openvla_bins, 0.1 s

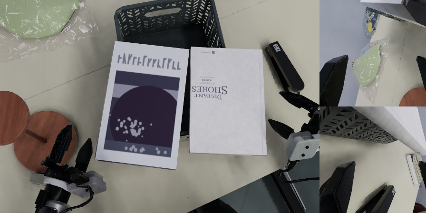R 242 5 732, -70 -50 51, 11 -78 -61, 67. L -159 60 708, 28 -88 37, 33 46 83, 69. Camera 833, 0 -26 -97

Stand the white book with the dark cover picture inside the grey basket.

128 128 127 142 131 126 204 130 125 128 135 124 139 208
